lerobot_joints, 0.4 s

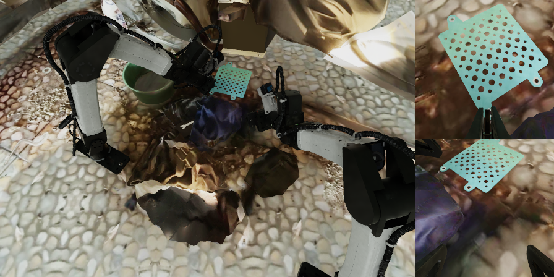R joints 42 125 77 9 -9 -5, 400 0 45, 46 63 -63, 79 -61 -4, 94. L joints -25 110 61 -2 -3 -4, 431 213 46, 60 -21 -77, -34 -94 0, 9. Camera -86 -83 718, 40 25 -88, 50 -86 -2
{"right_j1.pos": 42.2, "right_j2.pos": 125.5, "right_j3.pos": 76.6, "right_j4.pos": 9.3, "right_j5.pos": -9.2, "right_j6.pos": -4.7, "right_grip.pos": 100, "left_j1.pos": -24.7, "left_j2.pos": 109.9, "left_j3.pos": 61.3, "left_j4.pos": -2.2, "left_j5.pos": -3.1, "left_j6.pos": -3.8, "left_grip.pos": 10}

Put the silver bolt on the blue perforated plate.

{"right_j1.pos": 41.4, "right_j2.pos": 121.2, "right_j3.pos": 74.6, "right_j4.pos": 12.0, "right_j5.pos": -9.4, "right_j6.pos": -5.2, "right_grip.pos": 99, "left_j1.pos": -24.3, "left_j2.pos": 112.1, "left_j3.pos": 63.4, "left_j4.pos": 0.6, "left_j5.pos": -2.7, "left_j6.pos": -3.0, "left_grip.pos": 7}
